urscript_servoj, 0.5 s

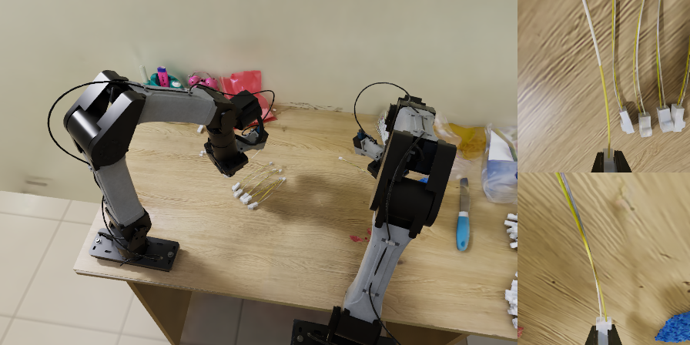R joints -9 119 90 -59 2 -58, 402 -222 57, 5 -4 -100, 89 -45 6, 8. L joints -36 93 57 -49 0 8, 269 142 57, 8 -3 -100, -50 -87 -2, 9. Camera -244 -178 874, 53 25 -81, 43 -90 0
servoj([-0.1564, 2.0712, 1.5777, -1.0280, 0.0411, -1.0105]) # right
rq_move(233) # right
servoj([-0.6364, 1.6292, 0.9983, -0.8494, -0.0012, 0.1329]) # left
rq_move(230) # left

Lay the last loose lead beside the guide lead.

servoj([-0.1516, 2.0304, 1.5370, -1.0108, 0.0335, -1.0274]) # right
rq_move(248) # right
rq_move(247) # left
